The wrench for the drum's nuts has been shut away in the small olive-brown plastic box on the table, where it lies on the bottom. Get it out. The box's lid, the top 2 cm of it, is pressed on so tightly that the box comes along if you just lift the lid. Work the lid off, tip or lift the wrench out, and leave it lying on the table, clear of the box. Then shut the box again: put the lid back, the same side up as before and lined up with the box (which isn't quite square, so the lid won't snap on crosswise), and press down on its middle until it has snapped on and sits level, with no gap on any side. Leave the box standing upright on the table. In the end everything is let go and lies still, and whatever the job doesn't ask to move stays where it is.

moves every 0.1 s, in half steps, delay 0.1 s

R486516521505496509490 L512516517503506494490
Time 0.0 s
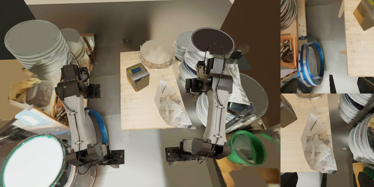C559 R571664359497586551600501504090 L434667351498588548600499506090

R469532543510492515490 L522530533505514491490
R458542552512488521495 L534542540504518486495
R446542548513484528490 L545544543504522482490
R440538550513484530490 L549546548504524480490
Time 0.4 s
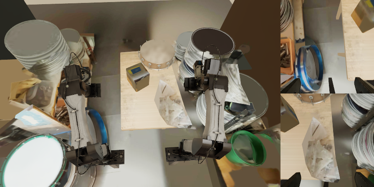C559 R568671367490582556599507508077 L436672357503586550600496501078

R438536547513482532495 L547546544504524478495
R436538549513482532490 L549546544504526478489
R436544551511480531490 L551544544506526479489
R436548547507480531495 L552542542506526481495
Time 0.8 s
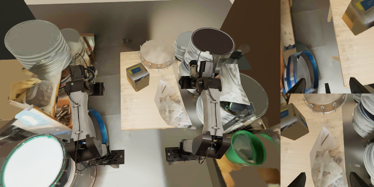C559 R560678378474574562597519518063 L442681366517583553599487489063

R436548547504480533490 L552544542506526479490
R436546549506478533490 L552544542506526479490
R436544547507478531495 L552544540504526478495
R435546545505478531490 L554544538504526478490
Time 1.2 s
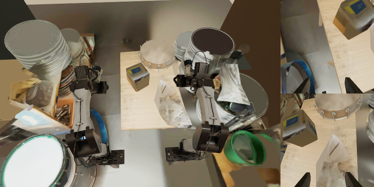C559 R553686388460565564591530527051 L447688374528580553596480479052

R435546545505476531490 L554544540506526479490
R437544543503476530500 L552542538504526478495
R437548541501474530490 L552544538504526478489
R437546543503474530491 L554544540506526479489
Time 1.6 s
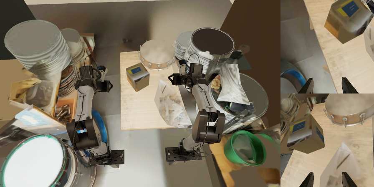C559 R546694398446556563584539538037 L453695382540575553591473469037

R437544541503474528500 L554542536504526478495
R437548539501474528490 L554544534504526478490
R435546541501472528490 L552542536507528477490
R437542539503472527495 L553542532504526478495
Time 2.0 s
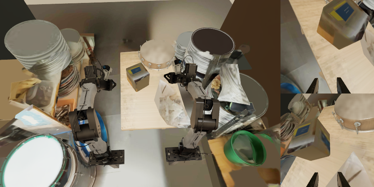C559 R540702406435548558576546546026 L458702389550570551586468460025

R438534545505470527490 L553542532504526478490
R438518553509470527490 L554538536507528477490
R440510554511470527495 L552532536509526477495
R438516549509468525492 L554528538511528477493
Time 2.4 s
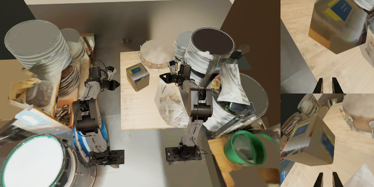C559 R532712415423539551564553555016 L464713394561566545579460453016

R438520547507468525492 L556516543515526478493
R442518546507470523500 L554510542515526478500
R454506529506476519500 L543500529512522483500
R459500522504478517493 L537496524512520485493
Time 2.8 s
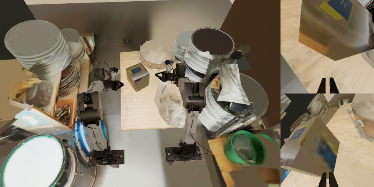C559 R526719422415531542552558563007 L470720399570559540570455445008

R464496520506478515493 L535490524514518485493
R463498522509480513500 L535492524514516485500
R466504516507482511500 L532496518510516487500
R469502511505484511500 L528494515507514489500
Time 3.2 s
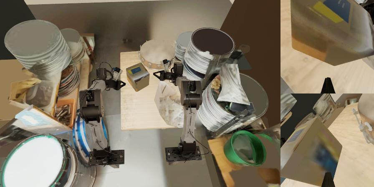C559 R522721426411525537545559567000 L473722402574555538565454440000

R473498511505484509500 L526490517509514489500
R475494511505486509500 L524490515509512489500
R477496509505486507500 L524490515509512489500
R477500507503486506500 L523490513509512491500
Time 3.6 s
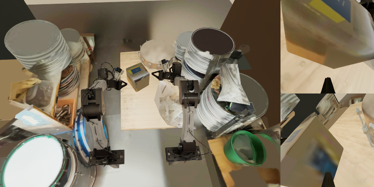C559 R520723428409523534540560570000 L475724403577553536562452438000

R477500507503488506500 L522490515509512491500
R479498504503490506500 L519486512509510491500
R484494500504490504500 L515484512509508493500
R486490500504492504500 L513482510509508493500
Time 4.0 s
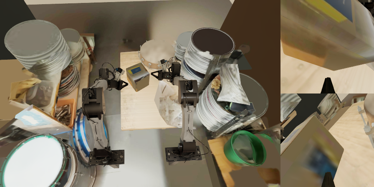C559 R519724429407521531538560570000 L476724404578552535561452437000

R488488501504492504500 L513482510509508495500
R486492500504494502500 L513482510509506495500
R488492501504494502500 L513484510509506495500
R488492501504494502500 L511484507507506495500
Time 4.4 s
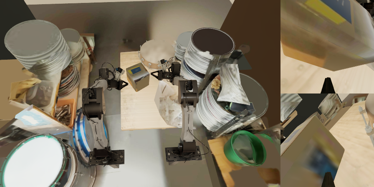C559 R519724429407521531537560571000 L477724404578551536560453436000

R488492501504494502500 L511486505505506494500
R488492501504494502500 L511486505505506494500
R488492501504494502500 L511486505505506494500
R488492501504494502500 L511486505505506494500
R492496499 L511486505505506494500
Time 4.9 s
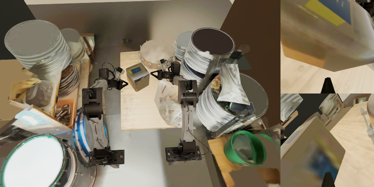C559 R518723429407520530536560572000 L477724404578551536560453436000

L510488503505506494500
L508494501502504496500
L504498500
hold
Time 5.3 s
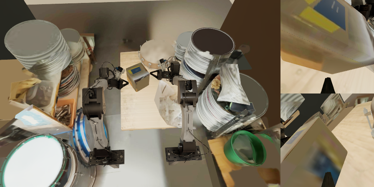C559 R517723429406520529535560572000 L478722405580549535558452434000

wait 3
R487498490500498500500 L515494508502504500500
R472496481500494500500 L531490514502508500500
R461496471500490502500 L537490514502510498500
R455496467498488502500 L535492514502508498500
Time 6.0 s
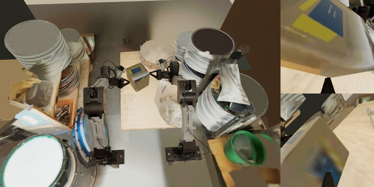C559 R514722428405519527533559574000 L482721407581548532555453431000

R462498463496488502500 L525494507502506498500
R468500464494488503500 L520492504502504498500
R466496460494488503500 L522488502504504498500
R461494455494486503500 L524486503504506496500
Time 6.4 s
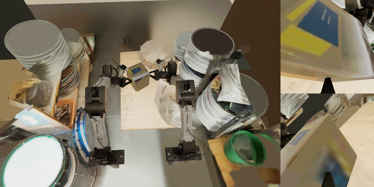C559 R512722427405519525531558575000 L483721407582548531554453430000

R462492445489486505500 L521482492500506496500
R463488433487486507500 L520478484499506494500
R461484415481484510500 L516480470495506491500
R461478401477484511500 L513480455491506489500
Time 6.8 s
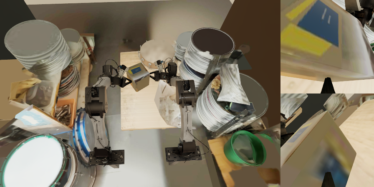C559 R512724425406519527533559573000 L483721407582548530554451431000

R457476382470480515500 L509480437485506486500
R454474370468478516500 L507478424482504484500
R455472364466478516500 L503470418482504482500
R456468360464478518500 L502468416480502482500
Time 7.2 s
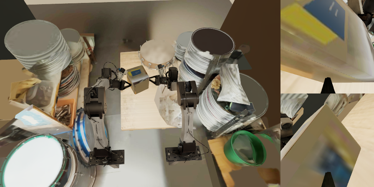C559 R513725413405518526531569565000 L482723398585547525551441438000

R457466386472478515500 L505466436488502485500
R459466387470478515500 L505464436488502483500
R459464379472478515500 L506464428484502478500
R461464387476478513500 L508462432486502480500
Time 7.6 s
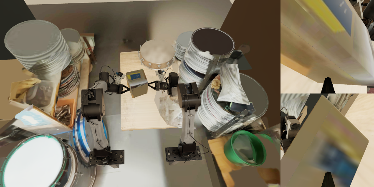C559 R512724401404516523527579556000 L480723389587545521549432446000

R463464385472478513500 L508462430486502478500
R465464379472480513500 L509464424485500476500
R466464387476480513500 L510464431486500478500
R466466387474480513500 L508464428485498476500
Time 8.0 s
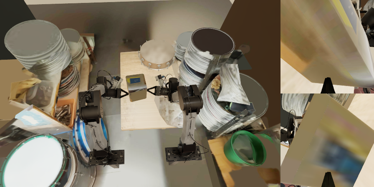C559 R510724388403515519522586546000 L478723380589542519546424454000

R469468382470480513500 L507466422483498476500
R472468394475480511500 L510466431485498476500
R472470392475480511500 L510468431487496476500
R474472388475482511500 L509468424485494474500
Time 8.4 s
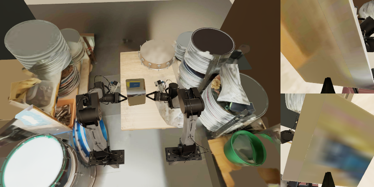C559 R509723376402512515517592535000 L476722370591537519541416465000

R475474380471480511500 L508470416481492474500
R475476382467480508500 L505474420479492471500
R480478395471482507500 L506476426481492474500
R481480401475482507500 L508480432485492476500
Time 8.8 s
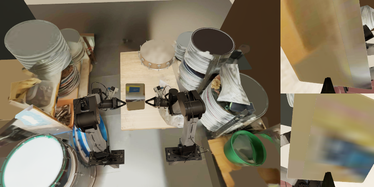C559 R507722364401511511513596523000 L475722361593531520535409477000

R481484415481484508500 L509482443490494481500
R484488426481486506500 L510484449492494483500
R488490442483488504500 L508486465495496487500
R493494455488490503500 L505486476499496492500
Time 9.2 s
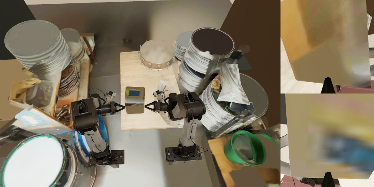C559 R507722357401509508510598516000 L474722355594527523531407482000

R504494462492494501500 L493488487501494494500
R514494463494496501500 L481488490502490496500
R530488467492502503514 L464480494497484494514
R541482478494510503509 L450472496493478491513
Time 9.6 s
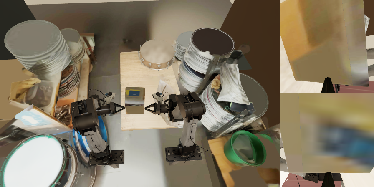C559 R507723354400509504509599511003 L472722355593525526529406485004

R545470491491514505522 L461452508493484491524
R540462499489514505515 L476438519497490492515
R527466497492510503508 L486446521504496496507
R516470498490506503522 L492448515502496496515
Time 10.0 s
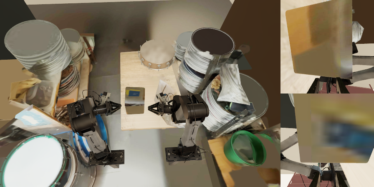C559 R513719355401507510507599508025 L467716357593522529525403495027

R510476497488502503522 L497450512500498496515
R510474501490502503511 L496450514500498496508
R509470507494502503500 L499452512502500496500
R503474508498500504500 L505464507500502496508
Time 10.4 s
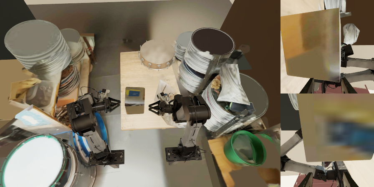C559 R513718355401506509506600501047 L467711359593521529522402498043

R499484506 L512476503500504496508
R496492504498498502500 L518486500498506496500
R492500503494496501500 L518492500496506496500
R490504503492496501500 L518496500495504493500
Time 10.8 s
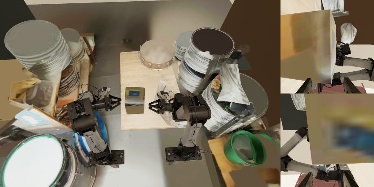C559 R513716356400505508505600501047 L469708360595519526520402499050

R490504497492496501500 L512498499496504496500
R494500495 L506496499
R498498496
R498496498
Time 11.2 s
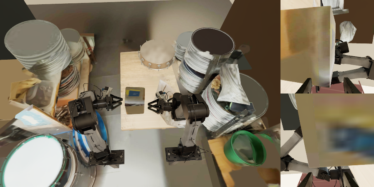C559 R511717356400505506505600498047 L470708360595518523519402500050

R498496498
R498496498
R500496498
R500496498
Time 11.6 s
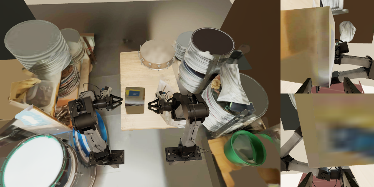C559 R511717356400505505504600498047 L470708360596518524518402500050

R500498498
R500498498
R500498498
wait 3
R506500517 L496502514
R512504536500504500500 L490502531498498500500
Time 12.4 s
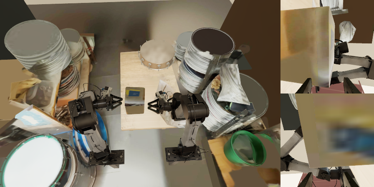C559 R511717357400505505504600497047 L470708360596518524518402500050

R512504556 L491504547
R513510564502502500500 L494510554494500497500
R499508558502494500500 L513510544492506497500
R485506547504488500500 L528510533492510497500
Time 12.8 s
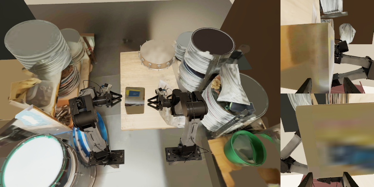C559 R511718366400505505504600495047 L470708368596518523518402499050

R475502525508490501500 L536506520494508499500
R473502509508494501500 L535504512494504499500
R478504485 L523502491486500496500
R489504477 L518498466481500494500
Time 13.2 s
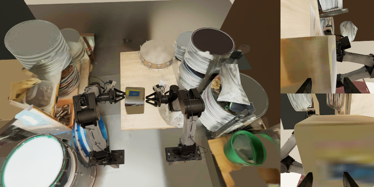C559 R507718368400504500504600501047 L475710371596518519519402497050

R494504467496500498500 L515494457487500494500
R491506457494500497500 L517494454493502495500
R490500450 L520492452493504495500
R486494448502496500500 L522492452494506495500
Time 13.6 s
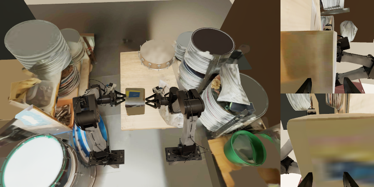C559 R508719365400504501504600498047 L476710366597518519518402501050

R477492457502494500500 L531492455495508493500
R468488464502490500500 L541490458495512491500
R459486467504488498500 L551490459491514489500
R453486467506488499500 L559488456488516485500
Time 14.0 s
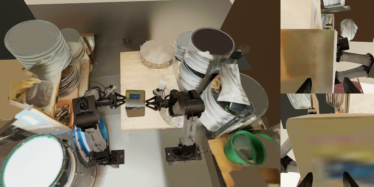C559 R508719362400504501504600498047 L476710364597518518518402502050

R453486469506488499500 L559488458488516485500
R455486469508488499500 L557488458488516485500
R455482469508488499511 L557488458488516485500
R455478469508488499511 L557490462490516485500
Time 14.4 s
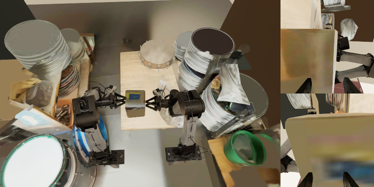C559 R508719362400504500504600497053 L476710363597519518518402503050

R455474471508490499515 L558488464490514485500
R455470471510490501510 L558488466490514485500
R455468471510488501514 L558488464488514485500
R455468471508488501510 L556488464488516485500
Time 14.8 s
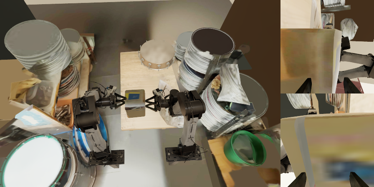C559 R508718362400504501504600497071 L476710363597518518518402502050

R455468473508488501506 L556488464488516485500
R457470473508488501500 L556490466489516487500
R468474476508490501500 L541494478495510491500
R480476482506494501500 L523496489499506494500
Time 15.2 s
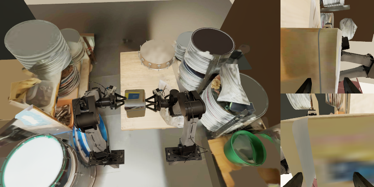C559 R507718362400505502504600496077 L476709363597517518517402502050

R496478485504496500500 L507496495500502498500
R508480487504498500500 L490498501504500500500
R510480487506498501500 L490498503506498501500
R522476486508502501491 L481496510509490507500
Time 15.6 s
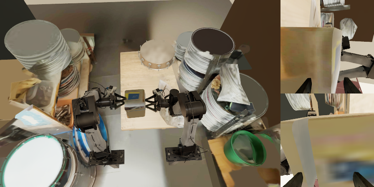C559 R507717361400505501505600495077 L476709362597518518518402502050

R532478487506508501491 L477498507507484513500
R538480488506510501500 L477494493492480513500
R529484493506508501500 L481496490485484510500
R525486493506508501491 L485502490483484508490
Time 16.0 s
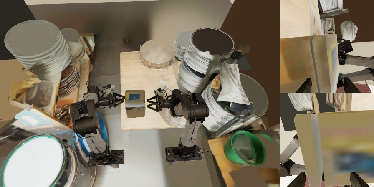C559 R511715360400504504504600496069 L474707364595521525523403494050

R523486493504508500491 L489506491487484509490
R527486493504508500500 L489500487489482509495
R527484495504508500500 L489496487489480507500
R527484493504508500500 L487498488487480507500
